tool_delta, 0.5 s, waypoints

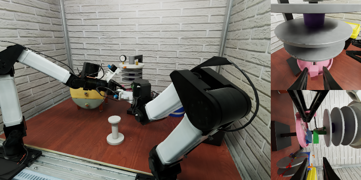R 17 237 669, -1 1 100, 11 -99 1, 28. L -70 246 740, 90 28 34, 36 0 -93, 29. Camera 462, 0 32 95, 100 0 0

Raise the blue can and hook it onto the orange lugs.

R460492496501487533501 L491501470500500500501
